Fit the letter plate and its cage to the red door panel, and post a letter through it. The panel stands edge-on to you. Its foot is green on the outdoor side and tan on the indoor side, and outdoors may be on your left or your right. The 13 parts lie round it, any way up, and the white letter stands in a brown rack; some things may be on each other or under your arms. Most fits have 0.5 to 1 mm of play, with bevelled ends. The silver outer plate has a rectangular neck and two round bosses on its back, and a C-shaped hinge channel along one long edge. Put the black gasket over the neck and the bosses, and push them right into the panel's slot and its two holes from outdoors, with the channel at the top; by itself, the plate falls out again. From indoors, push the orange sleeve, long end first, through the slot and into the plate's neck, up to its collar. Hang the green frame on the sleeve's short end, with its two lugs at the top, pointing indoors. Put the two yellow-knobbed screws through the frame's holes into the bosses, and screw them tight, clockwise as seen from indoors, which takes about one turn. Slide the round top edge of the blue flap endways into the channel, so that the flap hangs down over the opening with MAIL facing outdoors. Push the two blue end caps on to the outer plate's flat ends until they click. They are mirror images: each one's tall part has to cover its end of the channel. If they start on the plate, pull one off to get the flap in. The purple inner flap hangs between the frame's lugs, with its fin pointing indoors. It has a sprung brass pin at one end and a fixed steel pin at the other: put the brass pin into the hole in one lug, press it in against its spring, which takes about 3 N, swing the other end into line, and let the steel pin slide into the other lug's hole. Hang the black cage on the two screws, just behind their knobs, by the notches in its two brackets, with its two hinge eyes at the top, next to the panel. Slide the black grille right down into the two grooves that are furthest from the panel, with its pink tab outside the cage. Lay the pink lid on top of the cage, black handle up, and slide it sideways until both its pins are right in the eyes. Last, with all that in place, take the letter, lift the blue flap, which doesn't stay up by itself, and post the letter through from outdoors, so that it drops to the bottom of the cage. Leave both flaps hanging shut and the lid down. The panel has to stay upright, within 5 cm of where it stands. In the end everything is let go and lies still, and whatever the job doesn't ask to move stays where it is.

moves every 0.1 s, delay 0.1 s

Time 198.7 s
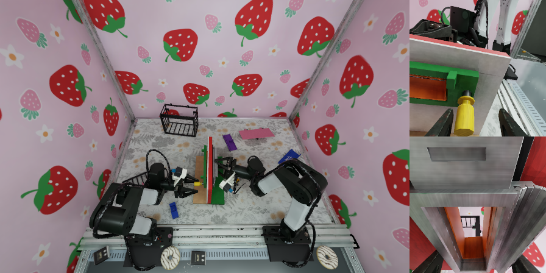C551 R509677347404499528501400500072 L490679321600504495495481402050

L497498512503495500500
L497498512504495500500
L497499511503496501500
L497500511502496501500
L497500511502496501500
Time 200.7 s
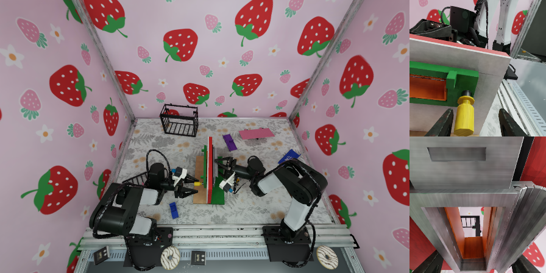C551 R509677347404499528501400500072 L490679321600504495495481402050

L497497512504495500500
L497497512504495500500
L497499512503495500500
L497500511502496501500
L497501511502496501500
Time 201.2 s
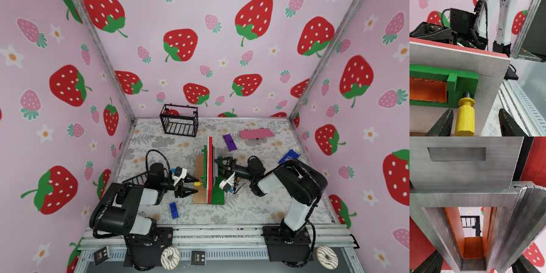C551 R509677347404499528501400500072 L490679322600503495495483402050

L497501511501496501500
L497499512503495500500
L497498512503495500500
L497498512503495500500
L497499511503496501500
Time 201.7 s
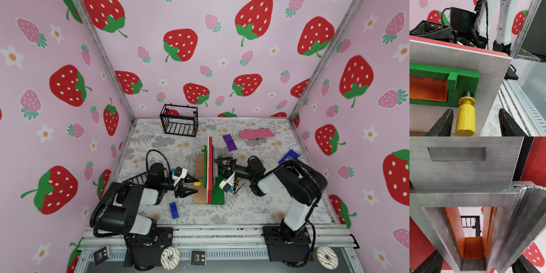C551 R509677347404499528501400500072 L490679322600503495495482402050

L497500511502496501500
L497500511502496501500
L497498512503495500500
L497497512504495500500
L497497512504495500500
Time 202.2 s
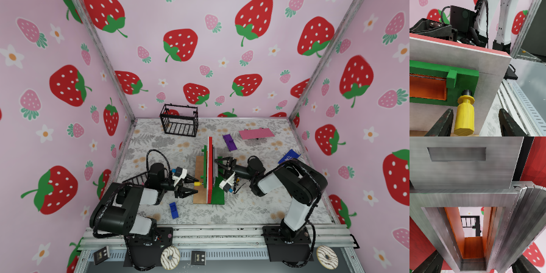C551 R509677347404499528501400500072 L490679322600503495495482402050

L497499511503495501500
L497500511502496501500
L497500511502496501500
L497499512503495500500
L497498512503495500500
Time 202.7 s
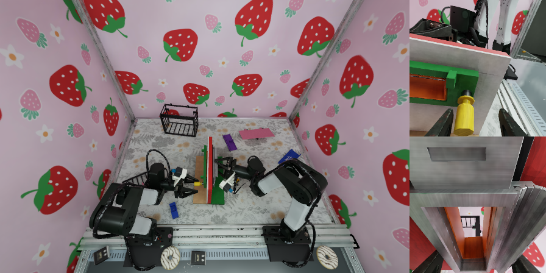C551 R509677347404499528501400500072 L490679321600504495495481402050

L497498512503495500500
L497499511502496501500
L497500511502496501500
L497500511502496501500
L497498512503495500500
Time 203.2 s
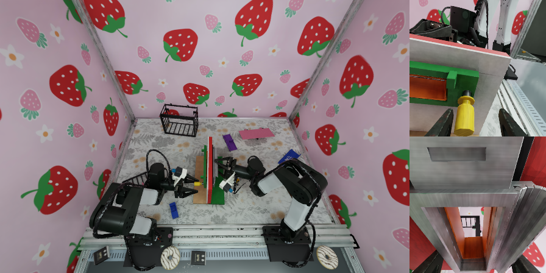C551 R509677347404499528501400500072 L490679321600504495495481402050

L497497512504495500500
L497497512504495500500
L497499511503496500500
L497500511502496501500
L497500511502496501500
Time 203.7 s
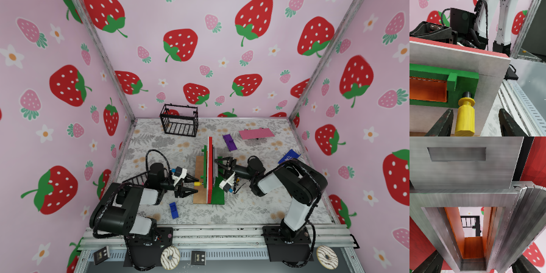C551 R509677347404499528501400500072 L490679322600503495495482402050

L497500511502496501500
L497498512503495500500
L497497512504495500500
L497497512504495500500
L497499512503495500500
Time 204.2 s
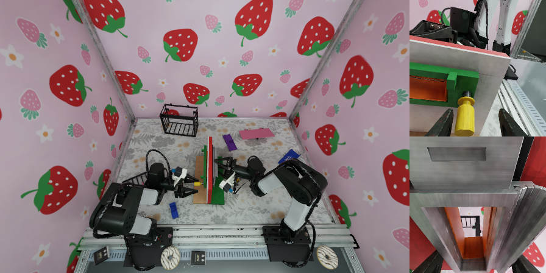C551 R509677347404499528501400500072 L490679322600503495495482402050

L497500511502496501500
L497501511502496501500
L497500511502496501500
L497498512503495500500
L497497512504495500500
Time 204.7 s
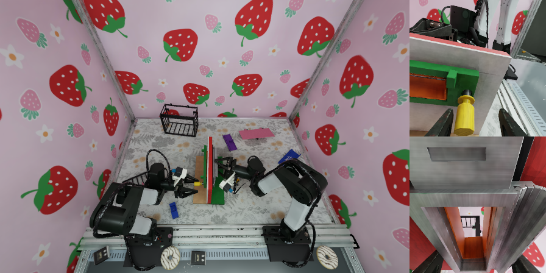C551 R509677347404499528501400500072 L490679322600504495495481402050

L497497512504495500500
L497499511503496501500
L497500511502496501500
L497500511502496501500
L497498512503495500500
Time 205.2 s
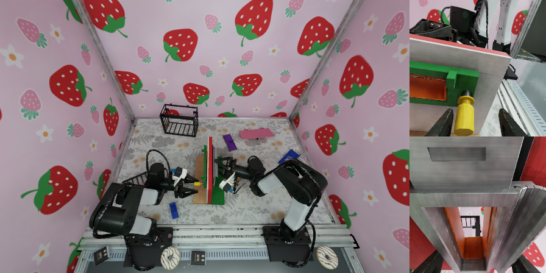C551 R509677347404499528501400500072 L490679321600504495495481402050

L497497512504495500500
L497497512504495500500
L497499512503495500500
L497500511502496501500
L497501511502496501500
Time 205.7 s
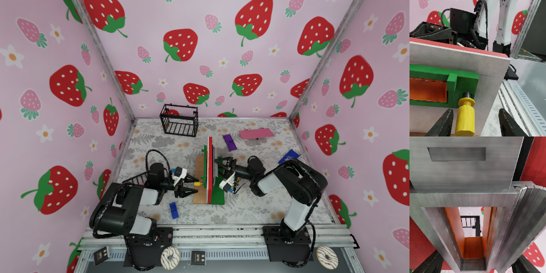C551 R509677347404499528501400500072 L490679322600503495495483402050

L497501511502496501500
L497498512503495500500
L497498512503495500500
L497498512503495500500
L497500511502496501500
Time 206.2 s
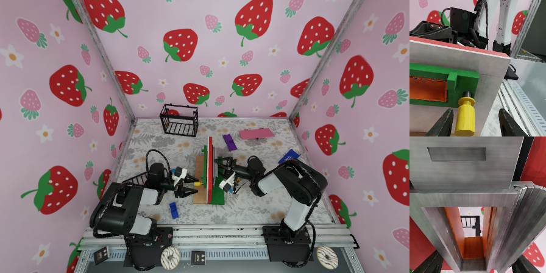C551 R509677347404499528501400500072 L490679322600503495495483402050

L497500511502496501500
L497500511502496501500
L497498512503495500500
L497497512504495500500
L497497512504495500500
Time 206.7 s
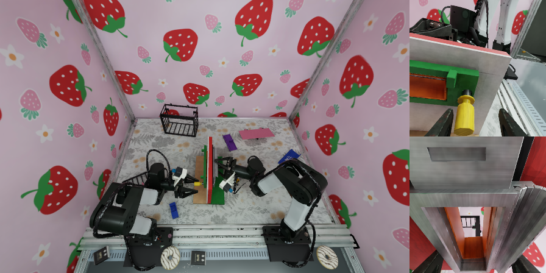C551 R509677347404499528501400500072 L490679322600503495495481402050

L497499511503496500500
L497500511502496501500
L497500511502496501500
L497500511502496501500
L497498512503495500500
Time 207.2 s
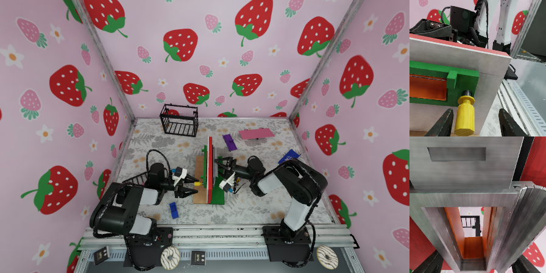C551 R509677347404499528501400500072 L490679322600504495495481402050

L496497515503494500500
L496496518502492500500
L495498518501492501500
L495499519500491501500
L495499522499489501500
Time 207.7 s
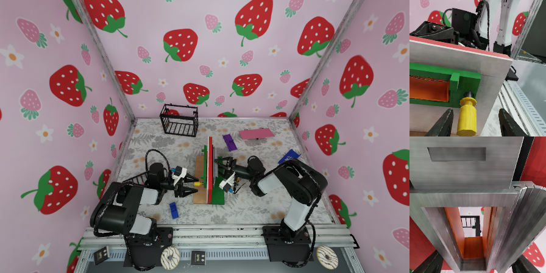C551 R509677347404499528501400500072 L490679322600503495496481402050

L495499521500490501500
L495500519501491501500
L496501517501492501500
L496501516502492501500
L496501515502492501500
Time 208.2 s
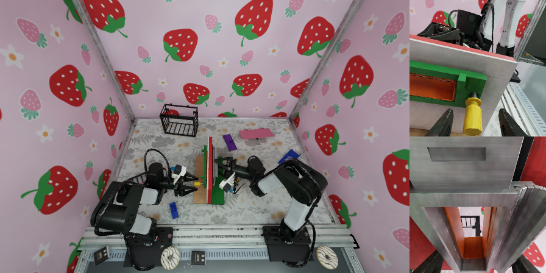C551 R509677347404499528501400500072 L490678324600503498499479402050

L496501515502492501500
L496501514502493501500
L496501514502493501500
L496501514502493501500
L496501514501493501500
L496501514501493501500
L496501514501493501500
L496501514502493501500
L496501514502493501500
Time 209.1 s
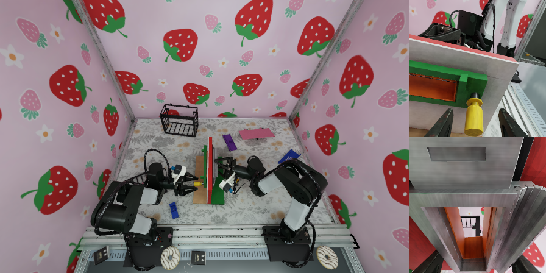C551 R509677347404499528501400500072 L489678324600503499500479402050

L497501512502494501500
L498501510502495501500
L498501510501495501500
L498501510501496501500
L498500509501496501500
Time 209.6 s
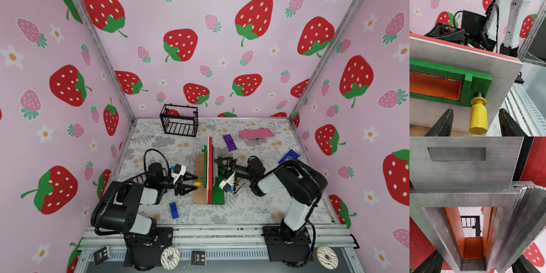C551 R509677347404499528501400500072 L489678325600504501502479402050

L498500509502496501500
L498500509502496501500
L498499509503496501500
L498499510503496501500
L498499510503496500500
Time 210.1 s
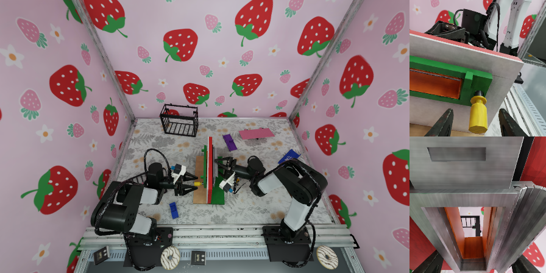C551 R509677347404499528501400500072 L489679325600504501502478403050

L498498510503496500500
L498498510503496500500
L498498509503496501500
L498499509503496501500
L498499509502496501500
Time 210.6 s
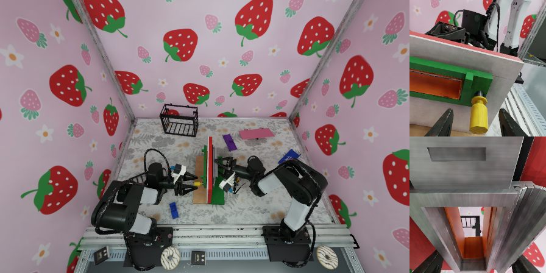C551 R509677347404499528501400500072 L489679325600504501502478402050

L498499509503496501500
L498499509503496500500
L498498510503496500500
L498498510503496500500
L498499509502496501500
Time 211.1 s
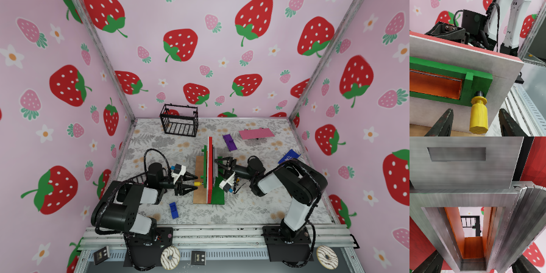C551 R509677347404499528501400500072 L489679325600504501502479402050

L498499509502496501500
L498500509502496501500
L498499509503496501500
L498498509503496501500
L498498509480495500492
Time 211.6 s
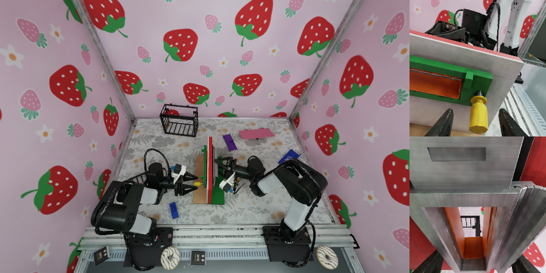C551 R509677347404499528501400500072 L489679325600504501502477403050

L498498510458494499492
L498498510439494499500
L498499509429494499500
L498499509424494499500
L498499509421493499500
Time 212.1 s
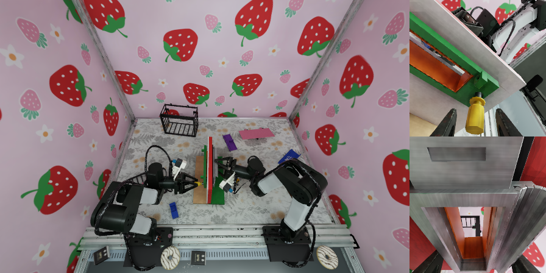C551 R509677347404499528501400500072 L489679325600504501503429430043

L498499509419493498500
L498498510419493498500
L498498509419493498500
L498499509419494498500
L499500508443494499486
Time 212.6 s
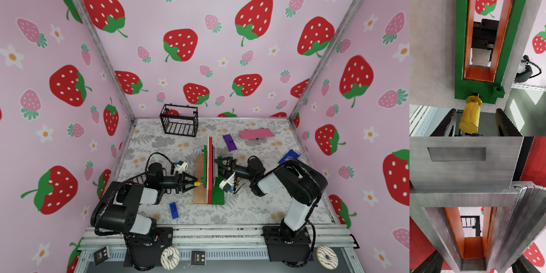C551 R509677347404499528501400500072 L489678325600503501503402521043

L501500507467495500486
L501500507485496500472
L501499507494496500479
L500499507498496500489
L500499507501497500490
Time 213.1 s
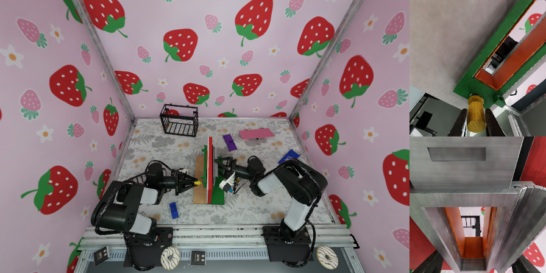C551 R509677347404499528501400500072 L489678325600503502501418557019

L500499507502497501490
L500499507502497501490
L502499507502497501490
L504499508503497500490
L504499508526498501490
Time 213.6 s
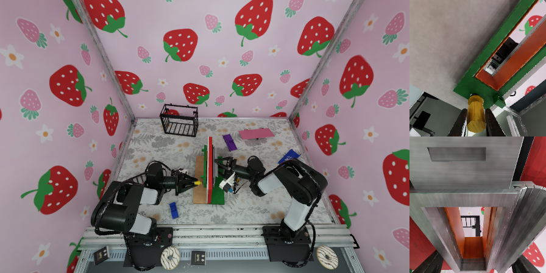C551 R509677347404499528501400500072 L489678325600503503501419558019

L504499508548499502490
L503499507568499502490
L503499507578499502490
L503499507583500503490
L503501507585500503490
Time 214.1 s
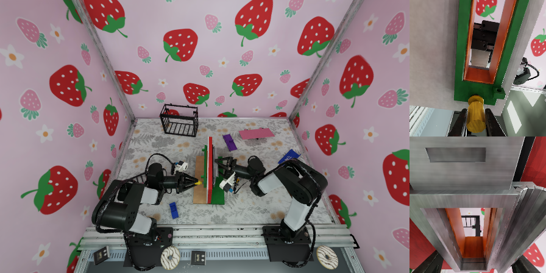C551 R509677348404499528501400500072 L490678325600503502503400504019

L502502507585499503490
L502503508584499503490
L502504508584499503490
L502504508584499503490
L501505508584498503490
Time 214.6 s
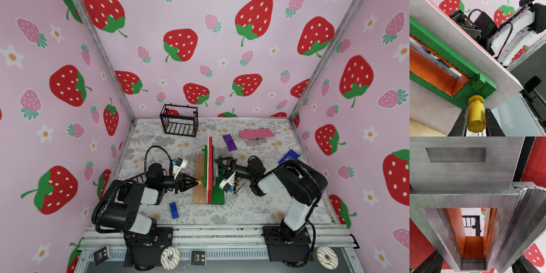C551 R509677348404499528501400500072 L490677325600502501502443418019

L501505509584498503490
L501505510584497503490
L500505511584497503490
L500505512584496503490
L499505512584496503490
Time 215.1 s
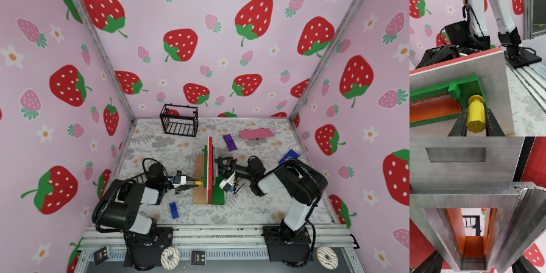C551 R509677348404499528501400500072 L491677324600502499498538407019

L499505513584496503490
L499504514584495502490
L500504514583495502490
L500503514583495502490
L499502514562494502490
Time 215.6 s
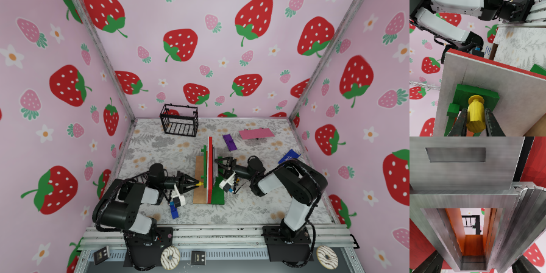C551 R509677348404499529501400500072 L491677324600502498497599490019

L499501514540494502490
L499500514522494502490
L499500515512493502490
L499500514506493501490
L499500515503493501490
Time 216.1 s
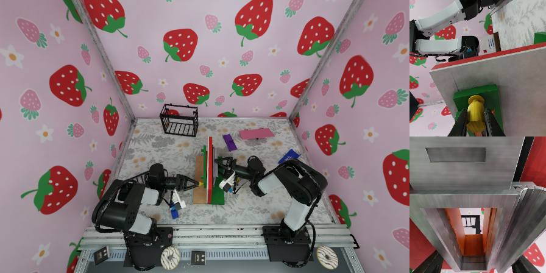C551 R509677348404499529501400500072 L491678324600503499498598522019

L499500514502493501490
L499500514502493501490
L499500514502493501490
L499500514502493501490
L499500514502493501490
L499500515502493501490
L499500514502493501490
L499500514502493501490
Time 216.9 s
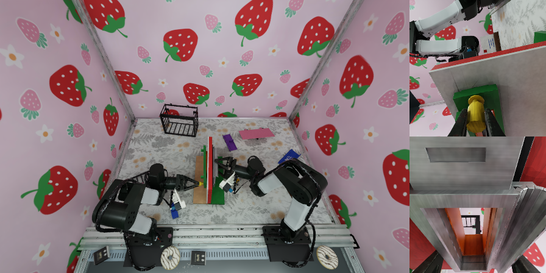C551 R509677348404499529501400500072 L491678324600503499498597523019

L499500514502493501490
L499500514502493501490
L499500514502493501519
L499500514502493501519
L499500512501495501514
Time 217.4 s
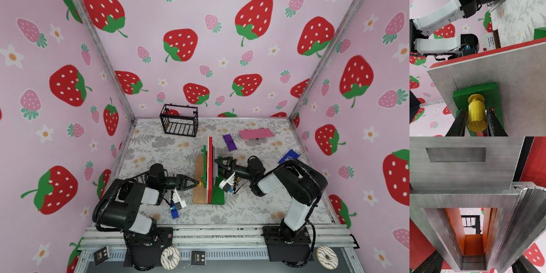C551 R509677348404499529501400500072 L491678325600503502496597524029

L499500506
L499500504
L499499503
L499499503476499499500
L499499503453499498500
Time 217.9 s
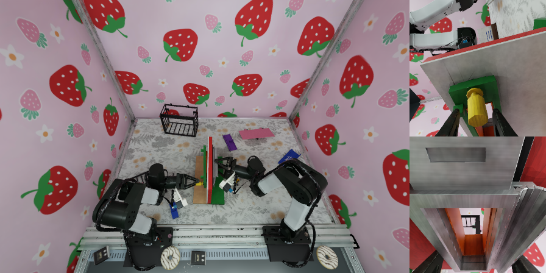C551 R509677348404499529501400500072 L491678327600504506495597524036

L499499502434498497500
L499499502424498497500
L499499502420498497500
L499499502417498497500
L499499502415498496500
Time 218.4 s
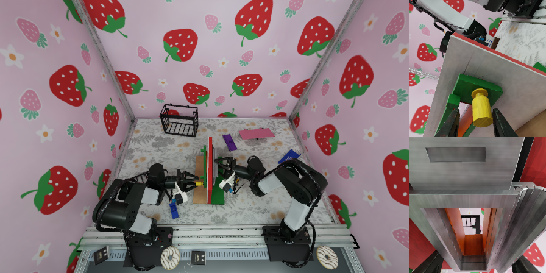C551 R509677348404499529501400500072 L491679327600504506500582443036

L499498502415497496500
L499498502415497496500
L499498502416497496500
L499498502416498496500
L499498502416497496500
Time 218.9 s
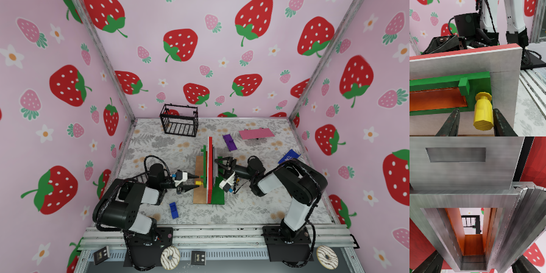C551 R509677348404499529501400500072 L491679327600504505505506400036

L499498502417497497500
L499498502417497497500
L499498501417498496500
L499497502418497496500
L499496502418497496500
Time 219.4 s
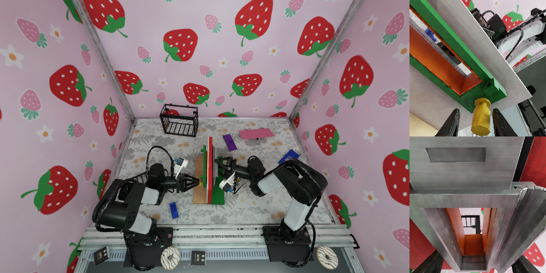C551 R509677348404499529501400500072 L491679327600505505507418443036

L499496502419497496500
L499496502419498496500
L499496502419498496500
L499496502441499497472
L499496502464499498472
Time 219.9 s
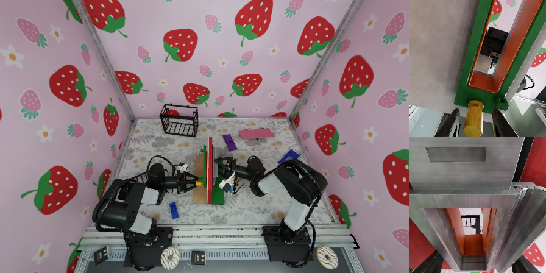C551 R509677348404499529501400500072 L491679326600504505502406535030

L499496502482500498486
L499495502492500499492
L499495502497501499492
L499495502500501499492
L501495502
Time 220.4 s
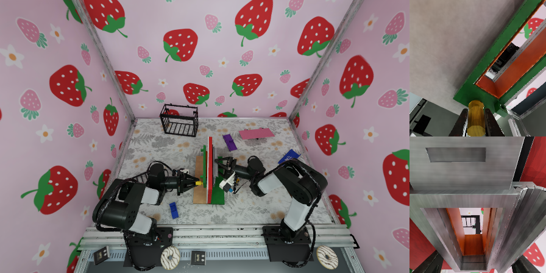C551 R509677348404499529501400500072 L491679326600504505501418557018

L502495502
L502495503525501500490
L502495503548502501490
L501495503568503502490
L501496503578503502490
